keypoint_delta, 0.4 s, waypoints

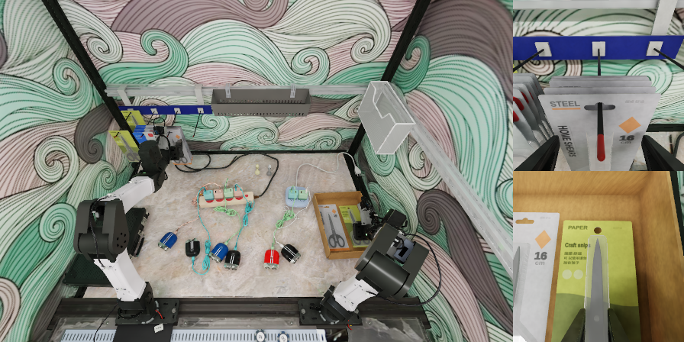R 412 854 408, -4 79 62, 100 1 6, 20. L -366 628 685, 0 17 99, 100 1 0, 77. Camera 883, -1 77 64, 100 1 0

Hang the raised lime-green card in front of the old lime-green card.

R475387501518490515506479521 L519492413521478503485507501
